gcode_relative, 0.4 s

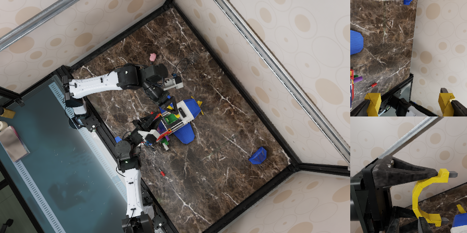R 292 8 348, 99 15 3, 14 -80 -58, 21. L 359 4 325, 12 -83 -55, 8 -54 83, 82. Camera 262 -157 1346, 9 12 -99, 81 -59 0

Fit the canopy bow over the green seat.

T1 G91 G1 X0.3 Y0.2 Z-0.4 A0.0 B0.0 C0.0 S21.5
T2 G91 G1 X-0.5 Y0.7 Z-1.9 A0.6 B0.3 C0.2 S41.2
